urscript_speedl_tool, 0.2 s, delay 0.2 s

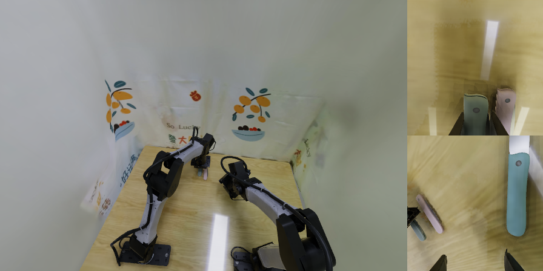R 125 775 364, -24 87 43, 62 48 -62, 55. L 0 813 485, 2 99 12, 100 -1 -9, 23. Camera 838, 2 74 67, 100 -2 0

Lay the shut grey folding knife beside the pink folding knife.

speedl(in_tool([0.004, 0.003, 0.001, -0.06, 0.00, -0.01]), a=5) # right
rq_move(102) # right
speedl(in_tool([0.000, 0.001, 0.007, 0.00, 0.01, 0.00]), a=5) # left
rq_move(223) # left
